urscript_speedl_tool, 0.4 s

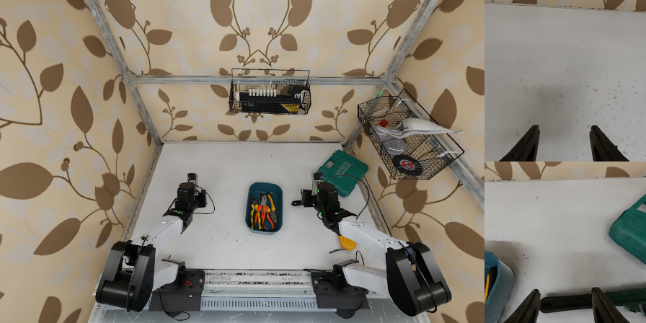R 292 782 457, -8 57 82, 100 6 5, 53. L -202 792 458, 6 61 79, 100 -6 -3, 53. Camera 896, 0 78 63, 100 1 0

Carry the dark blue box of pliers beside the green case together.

speedl(in_tool([-0.021, -0.067, -0.031, -0.01, -0.24, 0.10]), a=5) # right
rq_move(114) # right
speedl(in_tool([-0.009, 0.114, -0.035, -0.10, -0.09, 0.01]), a=5) # left
rq_move(115) # left
